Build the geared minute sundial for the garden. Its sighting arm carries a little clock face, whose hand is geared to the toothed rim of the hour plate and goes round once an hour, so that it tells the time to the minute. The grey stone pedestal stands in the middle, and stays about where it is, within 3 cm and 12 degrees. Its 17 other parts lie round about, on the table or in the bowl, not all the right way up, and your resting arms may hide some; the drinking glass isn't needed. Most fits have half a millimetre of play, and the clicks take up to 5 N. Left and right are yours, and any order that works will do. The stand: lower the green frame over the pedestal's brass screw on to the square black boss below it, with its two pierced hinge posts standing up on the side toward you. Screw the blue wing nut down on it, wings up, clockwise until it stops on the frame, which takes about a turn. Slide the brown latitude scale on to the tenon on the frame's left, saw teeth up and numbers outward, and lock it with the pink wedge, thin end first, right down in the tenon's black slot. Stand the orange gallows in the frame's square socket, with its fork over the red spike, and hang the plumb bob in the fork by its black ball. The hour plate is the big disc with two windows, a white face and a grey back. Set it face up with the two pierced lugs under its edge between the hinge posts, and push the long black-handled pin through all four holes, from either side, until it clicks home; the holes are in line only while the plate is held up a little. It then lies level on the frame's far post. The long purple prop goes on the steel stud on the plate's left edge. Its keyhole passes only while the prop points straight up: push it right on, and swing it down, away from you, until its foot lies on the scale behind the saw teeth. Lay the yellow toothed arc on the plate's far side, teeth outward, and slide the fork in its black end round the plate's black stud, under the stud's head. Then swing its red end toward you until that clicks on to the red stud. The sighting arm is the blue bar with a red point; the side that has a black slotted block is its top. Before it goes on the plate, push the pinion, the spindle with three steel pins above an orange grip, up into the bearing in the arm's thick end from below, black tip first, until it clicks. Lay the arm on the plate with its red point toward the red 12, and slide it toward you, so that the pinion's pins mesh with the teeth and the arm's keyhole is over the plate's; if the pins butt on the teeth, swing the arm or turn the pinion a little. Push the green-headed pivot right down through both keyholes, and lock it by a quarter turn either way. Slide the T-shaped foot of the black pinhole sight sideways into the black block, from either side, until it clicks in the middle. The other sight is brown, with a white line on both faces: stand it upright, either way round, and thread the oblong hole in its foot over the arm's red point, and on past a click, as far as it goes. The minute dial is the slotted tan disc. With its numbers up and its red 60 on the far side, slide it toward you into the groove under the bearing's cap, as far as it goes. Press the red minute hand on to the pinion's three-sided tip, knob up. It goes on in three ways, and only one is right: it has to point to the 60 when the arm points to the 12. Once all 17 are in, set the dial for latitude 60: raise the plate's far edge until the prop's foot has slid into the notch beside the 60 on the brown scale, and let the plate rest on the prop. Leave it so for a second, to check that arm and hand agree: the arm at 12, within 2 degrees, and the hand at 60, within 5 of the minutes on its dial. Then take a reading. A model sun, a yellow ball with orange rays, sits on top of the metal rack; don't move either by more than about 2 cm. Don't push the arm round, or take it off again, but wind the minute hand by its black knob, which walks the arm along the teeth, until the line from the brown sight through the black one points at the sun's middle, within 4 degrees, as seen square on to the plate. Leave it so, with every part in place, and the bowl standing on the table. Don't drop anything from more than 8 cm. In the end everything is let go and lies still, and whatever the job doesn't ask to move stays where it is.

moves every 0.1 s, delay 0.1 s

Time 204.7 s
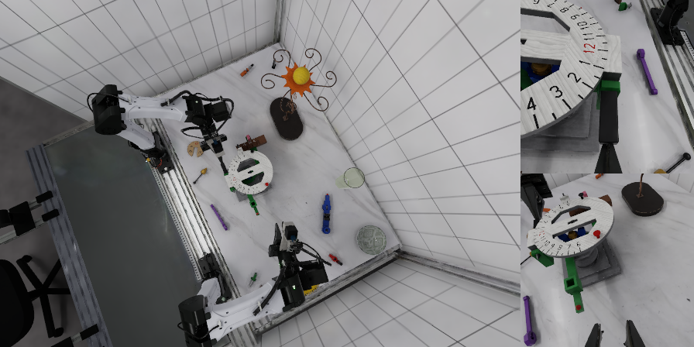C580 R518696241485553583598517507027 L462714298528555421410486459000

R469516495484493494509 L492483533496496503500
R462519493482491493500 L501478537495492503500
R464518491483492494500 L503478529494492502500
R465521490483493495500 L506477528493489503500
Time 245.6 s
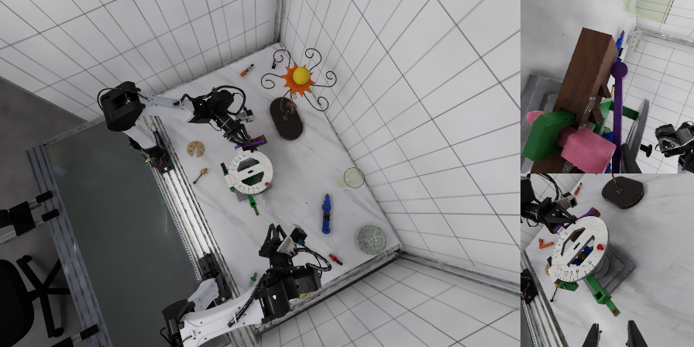C580 R514686240494557582584547473023 L488715317570534437541409496020

L499493491
L500494496
L501496498
L500497498
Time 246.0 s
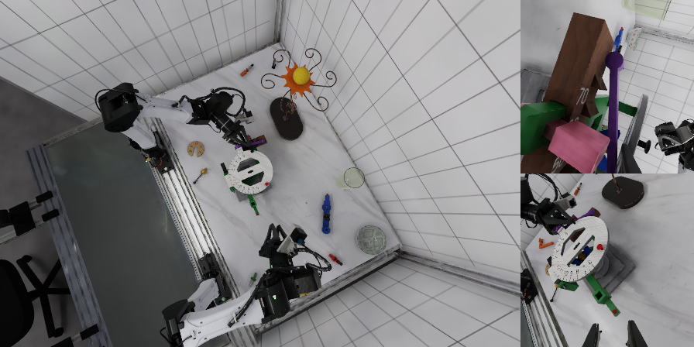C580 R514686240494557582584547473023 L488714315570534437540408496020

L500497498
L500497498
L500497498
L500497498
L500497498
L500497498
L500498499
hold
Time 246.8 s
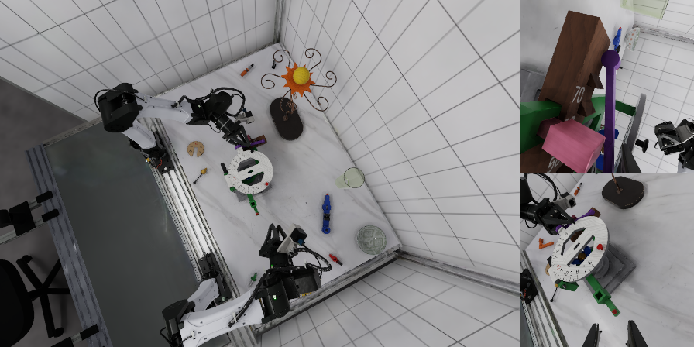C580 R514686240494557582584547473023 L488714315570533437539408495020

hold
hold
R505508488496507499529 L486500506499502502500
R510517477492514499529 L473500513499503503500
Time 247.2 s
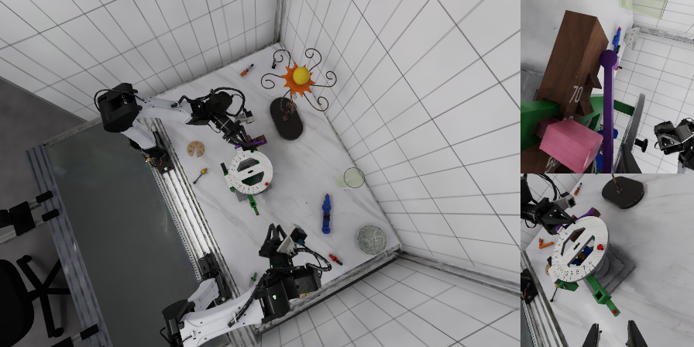C580 R514686240494557582584547473037 L488714315570533437539408495020

R509516478492513499515 L474500511499504503500
R509517472490516498500 L476493512504506500500
R511518468490518497500 L479488510508509497500
R509518470491517498500 L484486508508509496500
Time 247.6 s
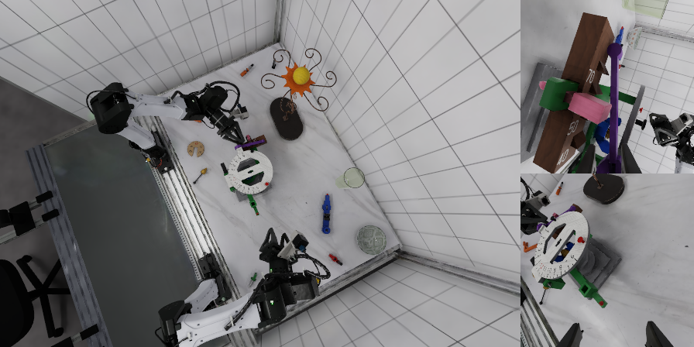C580 R517691232505564577579544458052 L481712319568536437540409491020

R511518467490518499500 L487481510512509492500
R512520465490519498500 L486483507514511491500
R510518470491516499500 L488487505511510494500
R510519467490518499500 L489486507513509493500
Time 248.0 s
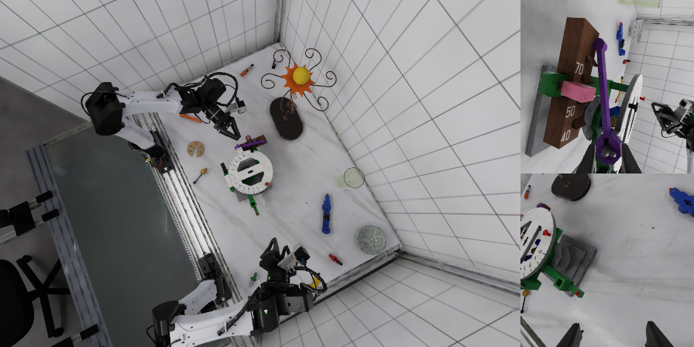C580 R519697222518570570570541442052 L479707323567540437531408475020

R512519465490519498500 L488487507516510493500
R510517469491517498500 L489489506513508494500
R511518466490518498500 L489487508515508494500
R513518464490519497500 L488487509516509493500
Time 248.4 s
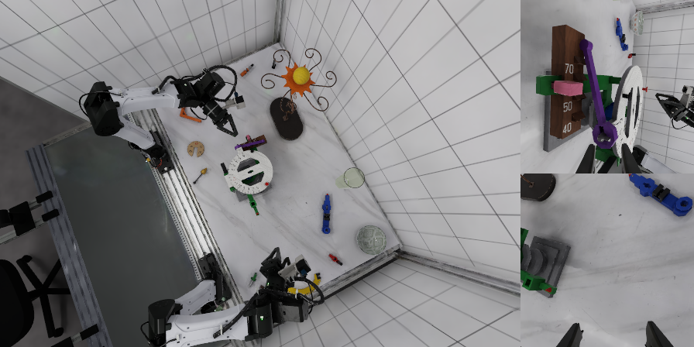C580 R522702214527575561561535429052 L476704324565543437522411461020

R510516468491517498500 L490489508514508495500
R511517465490519498500 L490487508515508494500
R513518463490520497500 L488487507516509493500
R511516467491517497500 L490489507513508495500
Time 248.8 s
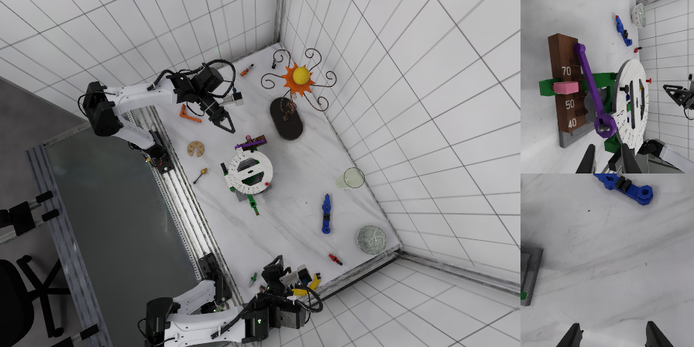C580 R524708205536579549549529418052 L474700326563548439513417446020

R512517464490519497500 L490487508514508494500
R513516462489520496500 L489487508516509493500
R511514467491517497500 L490489507513508495500
R512516464490519497500 L489487508514508494500
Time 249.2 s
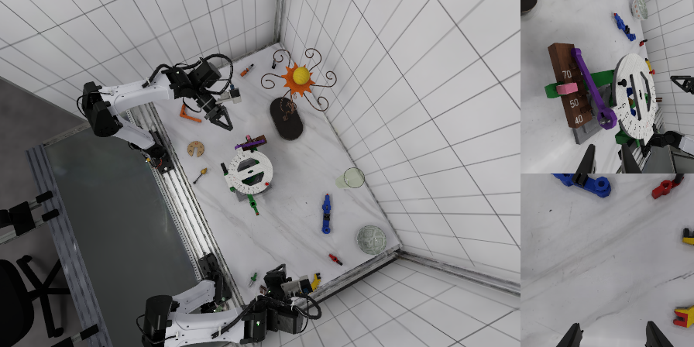C580 R526714195543583536534522409052 L473697328562553442502425434020

R514518462490520497500 L489486508515509494500
R511518465491518498500 L489488507513508495500
R512519462490519498500 L489487506514509494500
R514520460489521497500 L488486506516509493500
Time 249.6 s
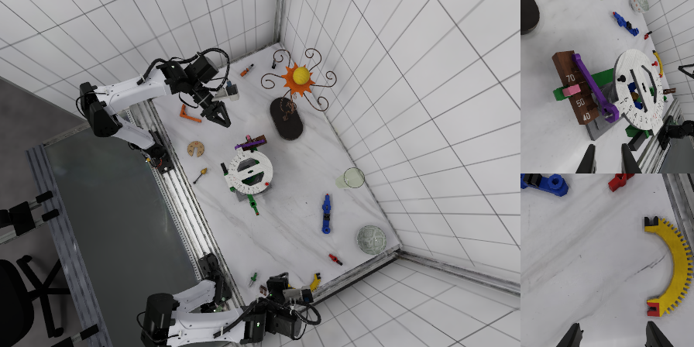C580 R529718186548584524521515403052 L471693330561556445492435425020

R512519464491519498500 L490488505513508494500
R512520462490520498500 L492487505513507494500
R513518461490519497500 L494488504511507495500
R511518464491518497500 L495490504509506496500
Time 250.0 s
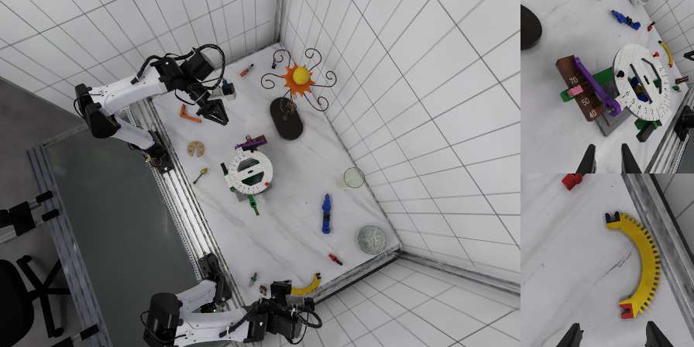C580 R532725177551586509505508400052 L469690331561560448482447417020

R510517469492516497500 L495492503506504497500
R510514474493513497500 L495495502503502499500
R510513477494512497500 L496496502
R508511480495510497500 L496496502
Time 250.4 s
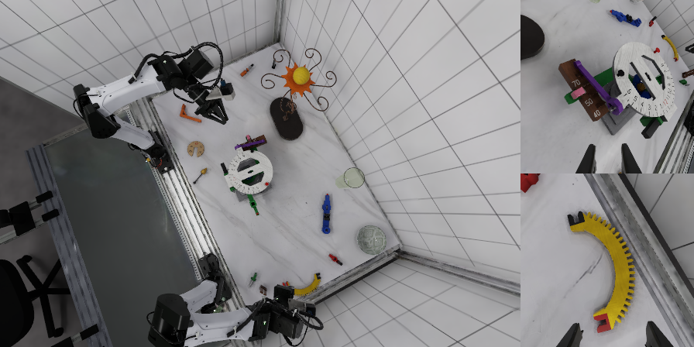C580 R534730171551586500495503400052 L469689331561561449478452415020

R506509487496507498500 L497496502
R505507493497504498500 L497496502
R504507496498503499500 L497496502
R501509497498503500500 L497496502
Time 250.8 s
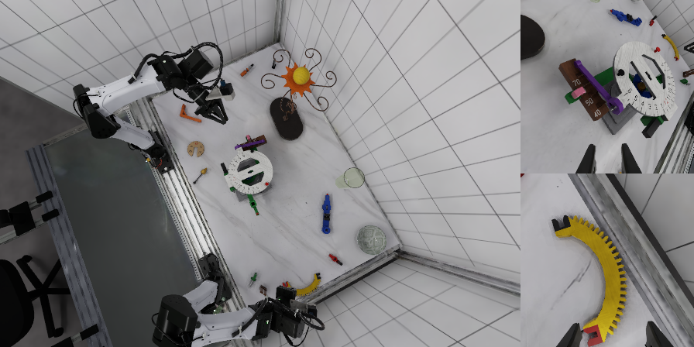C580 R535733170551586498493502400052 L469689331561561449478452415020

R499510496498503502500 L497496502
R498510497498503502500 L497496502
R499508496498503501500 L497496502
R499505496498503500500 L498496501
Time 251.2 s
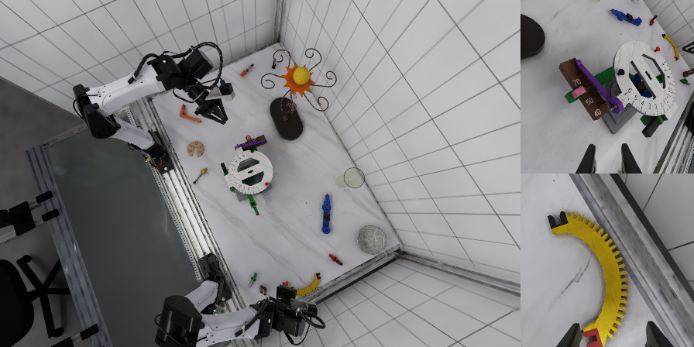C580 R535735170549587498493502400052 L469689331561561449478452415020

R499503496498503500500 L499498500
R499503496498503500500
R499503496498503500500
R499503496498503500500
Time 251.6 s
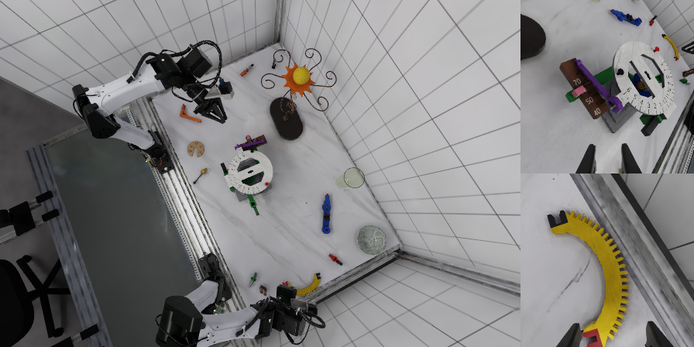C580 R535735170549587498492502400052 L468688331561561449478452415020

R499503496498503500500
R499503496498503500500
R499503496498502500500
R499502497
R500501498
hold
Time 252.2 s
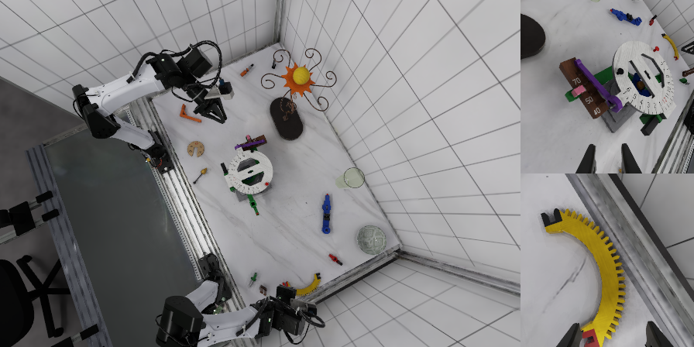C580 R535736169549587496491501400052 L468688331561561449478452415020

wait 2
R506504498499501498500
R512507496498502496500
R514512497498502497500
R514512498499501497500
